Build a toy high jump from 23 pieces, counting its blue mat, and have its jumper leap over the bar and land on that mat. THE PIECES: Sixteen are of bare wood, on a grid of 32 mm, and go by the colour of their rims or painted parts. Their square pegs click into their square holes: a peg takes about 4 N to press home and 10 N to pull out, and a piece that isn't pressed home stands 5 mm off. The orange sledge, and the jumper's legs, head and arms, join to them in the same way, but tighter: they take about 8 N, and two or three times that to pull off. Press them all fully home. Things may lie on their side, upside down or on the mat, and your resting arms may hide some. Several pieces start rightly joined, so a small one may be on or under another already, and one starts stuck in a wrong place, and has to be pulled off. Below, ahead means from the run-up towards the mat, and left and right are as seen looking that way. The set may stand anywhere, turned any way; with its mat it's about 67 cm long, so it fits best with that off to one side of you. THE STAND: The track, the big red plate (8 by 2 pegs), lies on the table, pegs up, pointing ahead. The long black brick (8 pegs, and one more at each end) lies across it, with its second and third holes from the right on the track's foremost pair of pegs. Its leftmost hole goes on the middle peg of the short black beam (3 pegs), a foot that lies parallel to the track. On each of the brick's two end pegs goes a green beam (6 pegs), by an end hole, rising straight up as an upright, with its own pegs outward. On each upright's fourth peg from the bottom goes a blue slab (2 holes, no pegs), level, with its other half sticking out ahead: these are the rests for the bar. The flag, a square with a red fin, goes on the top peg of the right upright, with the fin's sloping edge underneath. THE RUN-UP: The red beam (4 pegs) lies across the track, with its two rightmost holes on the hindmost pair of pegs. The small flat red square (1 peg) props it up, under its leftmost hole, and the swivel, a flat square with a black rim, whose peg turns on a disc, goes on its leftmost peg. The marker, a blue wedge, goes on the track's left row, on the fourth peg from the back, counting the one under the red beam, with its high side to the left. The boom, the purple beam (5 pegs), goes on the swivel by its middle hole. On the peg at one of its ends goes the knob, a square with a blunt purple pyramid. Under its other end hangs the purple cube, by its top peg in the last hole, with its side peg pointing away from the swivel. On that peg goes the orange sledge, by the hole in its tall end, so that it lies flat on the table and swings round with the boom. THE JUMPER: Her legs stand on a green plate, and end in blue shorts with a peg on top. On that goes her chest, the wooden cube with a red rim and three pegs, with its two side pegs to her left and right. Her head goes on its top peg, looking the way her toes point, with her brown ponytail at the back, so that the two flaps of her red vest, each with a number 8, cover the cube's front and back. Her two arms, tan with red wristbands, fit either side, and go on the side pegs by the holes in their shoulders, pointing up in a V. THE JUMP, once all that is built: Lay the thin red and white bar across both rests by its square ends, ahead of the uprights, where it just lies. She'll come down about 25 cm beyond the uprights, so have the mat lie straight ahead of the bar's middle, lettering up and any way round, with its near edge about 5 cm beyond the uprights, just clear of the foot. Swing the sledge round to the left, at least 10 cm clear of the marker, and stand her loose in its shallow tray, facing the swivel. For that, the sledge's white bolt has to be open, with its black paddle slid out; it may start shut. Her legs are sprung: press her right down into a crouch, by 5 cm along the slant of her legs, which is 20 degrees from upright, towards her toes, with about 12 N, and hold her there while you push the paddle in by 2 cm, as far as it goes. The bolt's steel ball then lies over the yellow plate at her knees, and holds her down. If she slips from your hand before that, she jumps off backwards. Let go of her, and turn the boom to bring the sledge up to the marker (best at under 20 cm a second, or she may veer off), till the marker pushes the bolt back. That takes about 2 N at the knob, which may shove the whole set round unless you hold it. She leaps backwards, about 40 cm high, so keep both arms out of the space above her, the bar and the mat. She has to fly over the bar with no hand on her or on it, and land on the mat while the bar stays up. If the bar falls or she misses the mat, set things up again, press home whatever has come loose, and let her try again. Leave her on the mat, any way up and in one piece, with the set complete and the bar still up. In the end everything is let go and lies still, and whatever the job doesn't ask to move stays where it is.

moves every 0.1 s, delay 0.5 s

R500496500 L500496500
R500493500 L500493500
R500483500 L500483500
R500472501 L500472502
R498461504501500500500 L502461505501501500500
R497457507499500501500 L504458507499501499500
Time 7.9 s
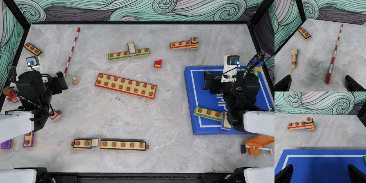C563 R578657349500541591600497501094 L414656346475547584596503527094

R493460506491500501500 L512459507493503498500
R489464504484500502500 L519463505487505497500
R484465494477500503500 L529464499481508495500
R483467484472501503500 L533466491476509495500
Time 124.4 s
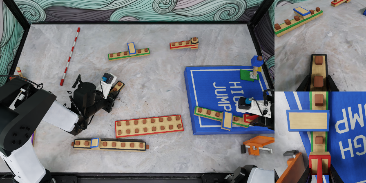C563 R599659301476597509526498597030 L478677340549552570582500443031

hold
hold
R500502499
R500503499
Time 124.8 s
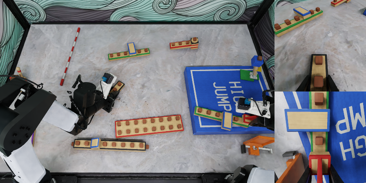C563 R599660301476597508526498597030 L478677340549552570582500443031

R500505499
R500507499
R501508499499500499490
R502508499
R502509498498500498490
R503510497498500498490
R503510496497500498490
R503509495497500498490
R504510494496500497490
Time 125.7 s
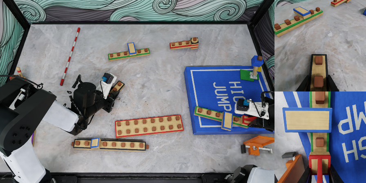C563 R599661300476597508526499597030 L478677340549552570582500443031

R504511493495499497490
R504511493495499497490
R504511493495499497490
R502507496497500498490
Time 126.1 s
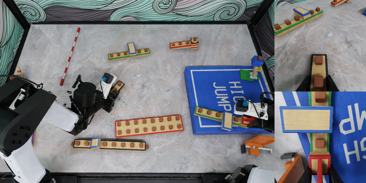C563 R599663300476597508526499597030 L478676340549552570582500443031

R501503499499500499490
R500499501500500500490
R499495502501500500490
R500495502
R500495501
R500497501
R500499501
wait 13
R500499501501500500522 L500500500500500500521
R501499501501500500522 L500500500500500500521
R500499501500500500517 L500500500500500500516
hold
hold
hold
R501496500 L498498497
R502492499 L496496494
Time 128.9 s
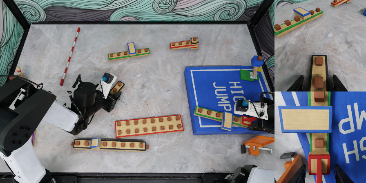C563 R599663300476597508526498597050 L478676340549552570582500443051

R504482499 L491492487
R506473498 L486493479
R507462497 L484490473497502503500
R506455494 L483486473496504506500
R503446492 L483477472495509510500
R499441491497499502500 L484473469493513515500
R497451495495502501500 L484481462490515517500
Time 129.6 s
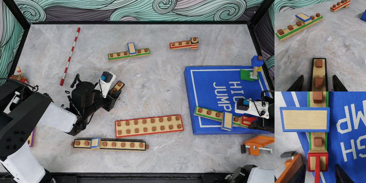C563 R599660301477597508526498597051 L478672340550549572582500443051

R495464498494505501500 L486489460488516518500
R495476502492507500500 L486497457486515517500
R496488516492512499500 L483502456484514517500
R499495529493517496500 L480500457484512516500
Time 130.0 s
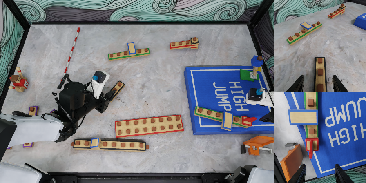C563 R603645304479597512527494596051 L473660335551547573580505441051

R501501528494517496500 L482503463485510514500
R501502533497519495474 L479509471483506514500
R502502539500521494474 L475514477481503514500
R501501541501520493484 L474514483481501513500
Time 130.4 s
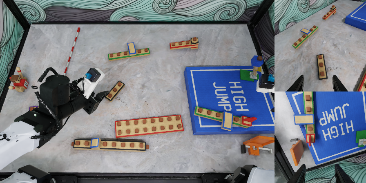C563 R603632306482598513530493595051 L469646327552553567572515432051

R499502544503521494500 L472512486481500512500
R497502545504522494500 L471513487479499512500
R496502544505521494500 L471513487480498512500
R493502546506521495500 L471510485479498512500
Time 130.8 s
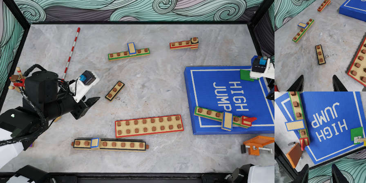C563 R601631315488599510542496591033 L464642320549564559566518427051

R491502547507521496500 L469509482478498512500
R490502547508521496500 L469508482478498511500
R487502547509521497500 L468506478478498510500
R484502547509521498500 L469505474476498509500
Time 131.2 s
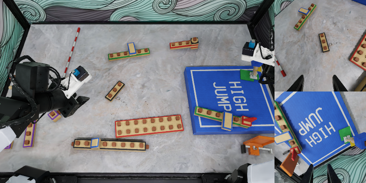C563 R598630327496599513556491582025 L455641319539576551566515427051

R484501546510521498500 L470503473476499509500
R481501546511521499500 L471501471475499508500
R479502544512521500500 L472500467474500507500
R478501544512520501500 L473498465474500506500
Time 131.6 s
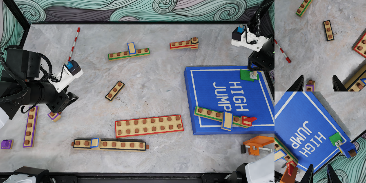C563 R593630339503598518569485571025 L446640318529586541568511428051

R475501544512520502500 L473499465475499505500
R474501544513520502500 L474500465475498504500
R473502541513519503500 L475502466476497503500
R471502539513519504500 L473508472478494503500
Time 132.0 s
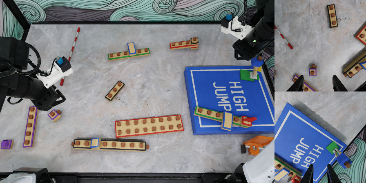C563 R585631350508597524579479557025 L437637316521594528571505429051

R469501540514519505500 L472514476480492503500
R469500540514519505500 L471517480482490502500
R467502538514518505500 L470521483484488503500
R467504537515518506500 L468525484485486503500
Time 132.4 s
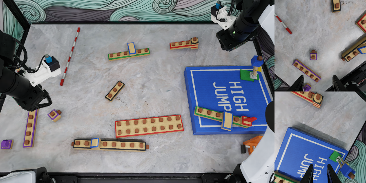C563 R576631360511594532588476542025 L428635311515598514573498432051

R470505534514517506500 L470527485486487503500
R474512537513515506500 L469532482486485503500
R478519540512513505500 L468533481486483503500
R483522538510511504500 L472531481487484503500
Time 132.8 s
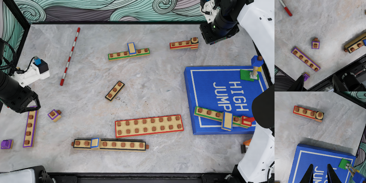C563 R564631368512591539594477526025 L418637308510599503580493441051

R489529537508508502500 L473529480488484502500
R492532537507506501500 L476529478488485502500
R494535538507504501500 L475529476488484502500
R496526532507503500500 L483524479489488500500
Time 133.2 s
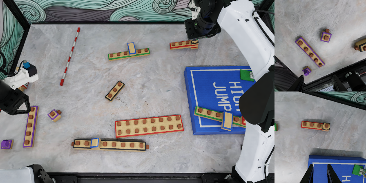C563 R554634374512588545597480512025 L408644306505600497588494453051

R497528531507502500500 L483525476488487500500
R498529531507502500500 L482527473488485500500
R498534531507502500500 L481529469487484500500
R499534526505502499500 L483528468487485500500
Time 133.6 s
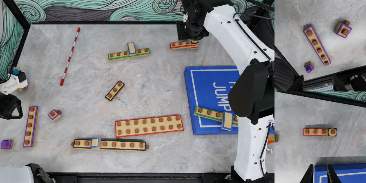C563 R550644381513588546598482505025 L398651303501600492595496468051

R501526521504502499500 L488524471488487500500
R502518518504502499500 L492520474489489499500
R502513516504502499500 L496518476490491498500
R503512516505502499500 L498516477490492497500
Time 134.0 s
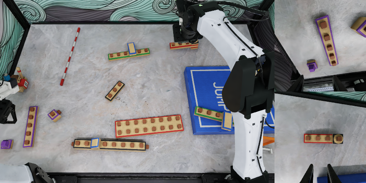C563 R548652386513587548598483504025 L390656299500599488598498482051

R503510515505502499500 L501515478491493496500
R503508514505502499500 L503514479491494496500
R504509512503502499500 L505514479491495496500
R504510511503502499500 L505514479490495495500
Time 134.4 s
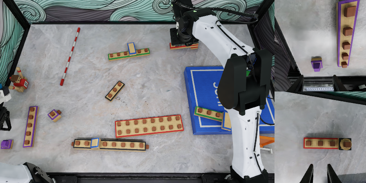C563 R547659389513587548598483504025 L383662294498599483600501494051

R504510510503502499500 L505514478490494495500
R504509510503502499500 L506513480491495495500
R504509509 L508510482492496495500
R504507506 L510509483492497494500
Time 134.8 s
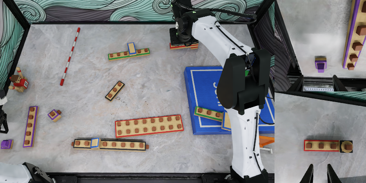C563 R547659390513586549598483504025 L380664292497598482600503499051

R502503503 L510508483492498494500
R501498502 L510508483492498494500
R501497501 L511508484492498494500
R501498500 L510507485492498494500
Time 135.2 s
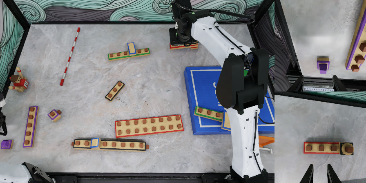C563 R547661392513585551598483503025 L379665291496598480600504503051

R500498499 L508503489494499496500
R501498499 L505500493497499498500
R501498499 L503499496
R501498499 L502499499
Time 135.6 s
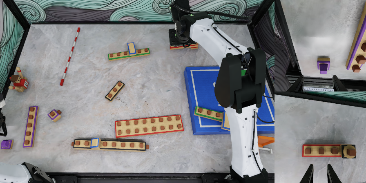C563 R547662393514585551598482502025 L379666290497598479600504504051

hold
R500498499
hold
hold
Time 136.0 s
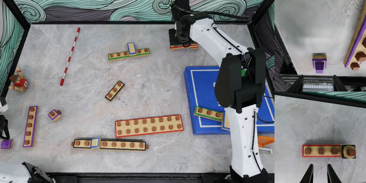C563 R547662393514585551598482502025 L381668287501596473600500505051

hold
hold
hold
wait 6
R502503503 L499506499
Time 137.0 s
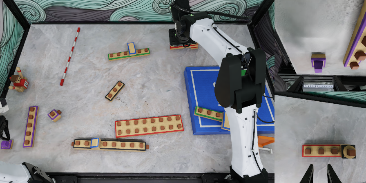C563 R547662393514585551598482502025 L381668286502596473600499505051

R504508506499500500500 L498512498
R504513509 L498518496
R503517512 L498520496
R501520512 L497518497
R499524510 L496516498
R498523509 L496515498499500500500
R497520511 L497516497
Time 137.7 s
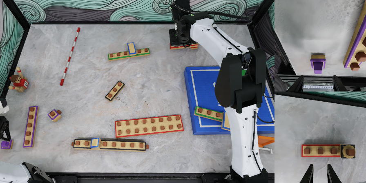C563 R548662393515585551598482502025 L382669286502596473600500505051

R497517511 L498515497
R497516511 L499514496
R497517511 L499514496
R497516511 L499513495
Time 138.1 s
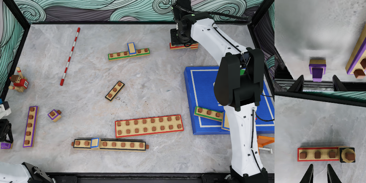C563 R550665395516585550598482501025 L382672285501597474600501506051

R497515510 L498511496
R497513508 L498509497
R497511508 L498507497
R496511508 L499507497
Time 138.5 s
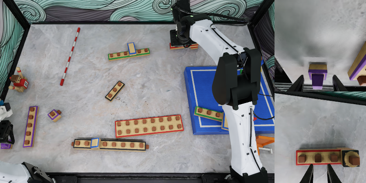C563 R550667396516585550598482501025 L382675285501597474600501507051

R496511507 L500507496498501498500
R497510506 L500506497498501498500
R498507503 L500505497
R499502502 L500503498
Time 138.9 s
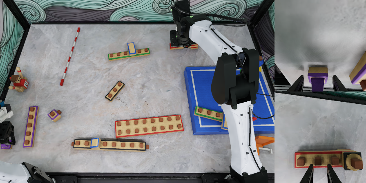C563 R550669397516585550598481500025 L381676285500597475600502507051

R499498502
R500497501
R500498500
hold
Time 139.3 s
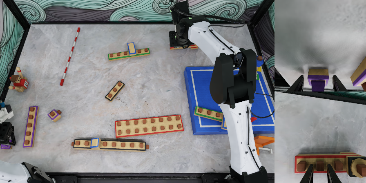C563 R549671398515585550598482502025 L381678284501596474600501507051

hold
hold
R500500499500500500475 L500500500500500500467
R500500499500500500475 L500500500500500500467
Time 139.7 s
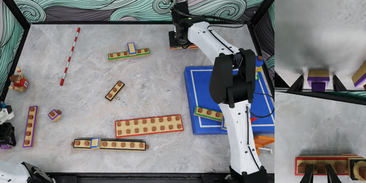C563 R549672399514585550598482502025 L381678284502596473600500506051

R500500499500500500488 L500500500500500500482
R500500499500500500488 L500500500500500500488
R500500499500500500488 L500500500500500500488
L500500500500500500488
hold
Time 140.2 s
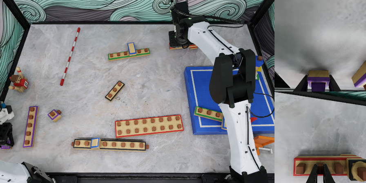C563 R549671399514585551598482502012 L381678284502596473600500506033

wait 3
L500496500
L500493500
L501483500
L501474501
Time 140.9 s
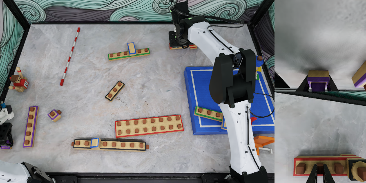C563 R549671399514585551598482502012 L381678284502596473600500506031

L510467504501499500490
L518463507
L530470506502497501490
L536478506501497500490
L535485504501495499490
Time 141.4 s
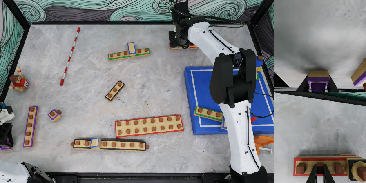C563 R549671399514585551598482502012 L382677283503596472600499506031

L533490501500494498490
L523493500500494498490
L519495500501495499490
L517497500501495499490
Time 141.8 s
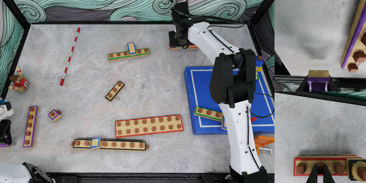C563 R549671399514585551598482502012 L386669284500596473600501505031

L518497500502496499490
L517497502502497499490
L516497502502497499490
L514497502502497500490
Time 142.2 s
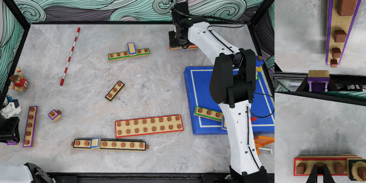C563 R549671399514585551598482502012 L393667285501596472600501507031

L511499502502497500490
L508501502502497500490
L506500503503497500490
L505499504503498500490
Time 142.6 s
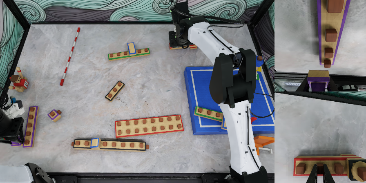C563 R549671399514585551598482502012 L397668284502596471600501508031

L504498505503498500490
L504497505503499500490
L504497505503499500490
L504497505503499500490
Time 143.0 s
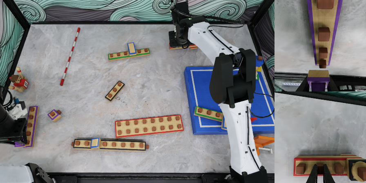C563 R549671399514585551598482502012 L399669284502595470600501509031

L503497504503499500490
L502498503
L501499502
hold
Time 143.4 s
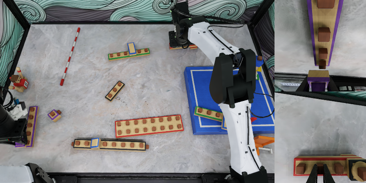C563 R549671399514585551598482502012 L399669284502595470600501510031

hold
hold
hold
L500503501
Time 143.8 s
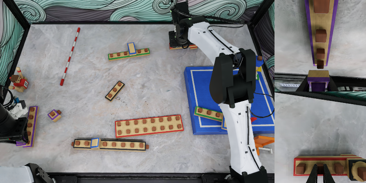C563 R549671399514585551598482502012 L400669285502596473599501511031

L501506501
L502508501
L502508500
L501508500
L500507500
L500507499
L500505499
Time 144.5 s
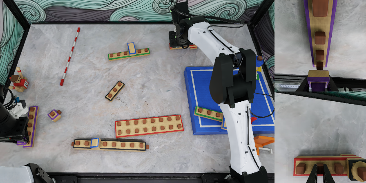C563 R549671399514585551598482502012 L400669285502596474599501511031

L501504499
L501504499
L501504498
L500503498
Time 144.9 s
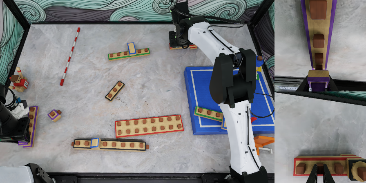C563 R549671399514585551598482502012 L400670286502597474599501511031

hold
hold
hold
hold
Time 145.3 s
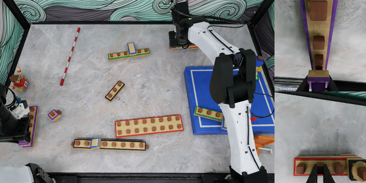C563 R549671399514585551598482502012 L400671286502597474599501511031

hold
hold
hold
hold
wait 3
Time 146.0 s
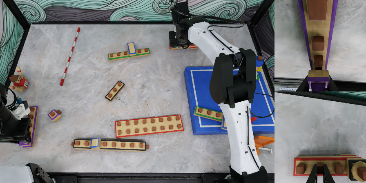C563 R549671399514585551598482502012 L401672285502596473599501511031

L500502501
L500505501
L500507501
L500508502500499499490
L500508502
L500509503
L500508503502500499490
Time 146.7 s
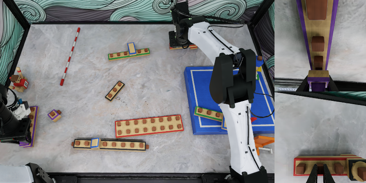C563 R549671399514585551598482502012 L401672285503596473599500511031

L500508504
L501507504
L501509505
L501509505
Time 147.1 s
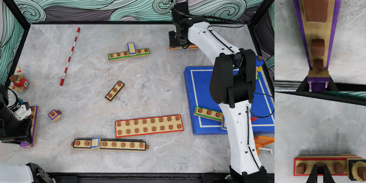C563 R549671399514585551598482502012 L401674285503596472599500511031

L501509505
L501505502
L500502500501499500490
L500498500
L500495500500500500490
L500495500
L500495500
L500497500
L500499500
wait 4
R500496500 L500499500500500500522
R500492500 L500499500500500500522
R500482499 L500494502500500500516
R499471499 L500489503
R494458495501497500490 L498478507
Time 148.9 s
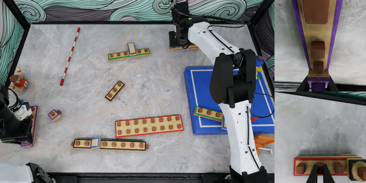C563 R549671399514585551598482502012 L401674285503596472599500511031

R489446493503495501490 L497470510
R483440489504492502490 L498471509
R475438485505489503490 L501477504
R471443484506488503490 L503484500
